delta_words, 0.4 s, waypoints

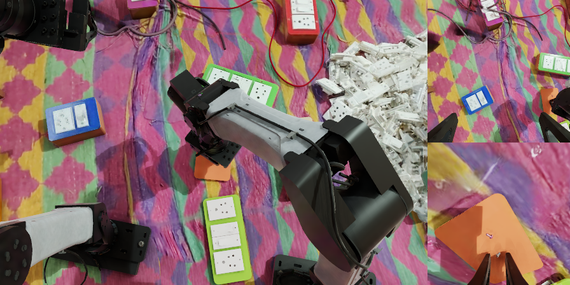R 1 679 210, 0 100 -1, 82 -1 -58, 19. L -226 381 315, 9 87 49, 98 1 -19, 95. Camera 704, 0 94 33, 100 0 0

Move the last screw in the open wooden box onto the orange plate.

R right 11 up 59 away 2 tipaway 0 open 1 L right 0 open 1
